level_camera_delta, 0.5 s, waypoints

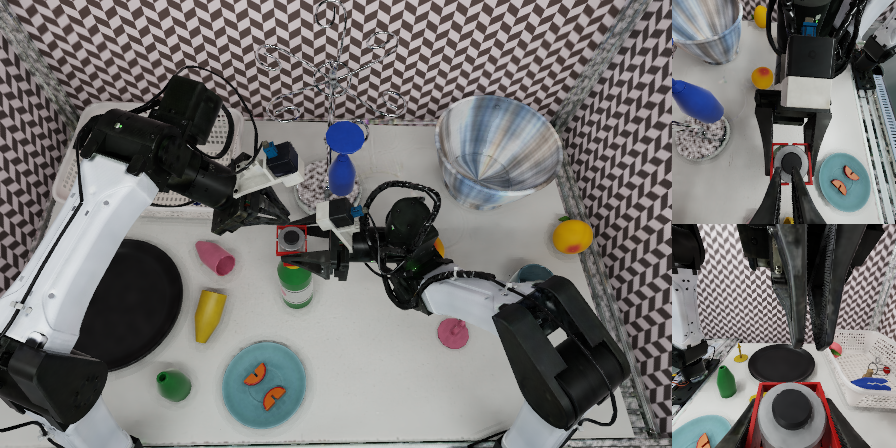R -49 636 323, -100 -2 0, 0 -2 100, 49. L -60 569 332, 74 67 -2, 4 -7 -100, 10. Camera 851, 3 87 49, 100 -3 0

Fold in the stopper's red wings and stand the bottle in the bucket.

R500494500502500501458 L438479496492478508522
